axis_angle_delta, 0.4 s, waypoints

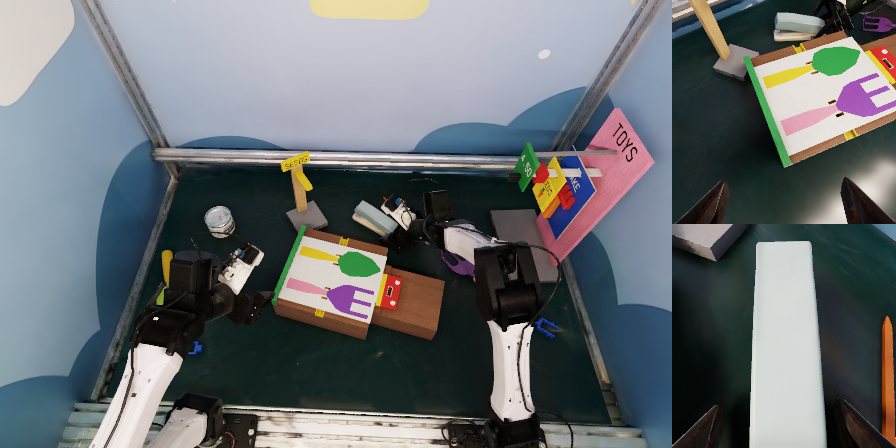R 519 -97 21, 40 64 -66, 84 -54 -2, 76. L 249 210 207, 60 -43 -67, -58 -81 0, 80. Camera -100 17 963, 56 4 -83, 4 -100 -1

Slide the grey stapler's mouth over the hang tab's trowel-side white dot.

right position: 0.4 -0.2 -0.7; rotation: -0.11 -0.99 0.00 1.1; gripper: 7.5
left position: 0.0 0.0 0.0; gripper: 8.0
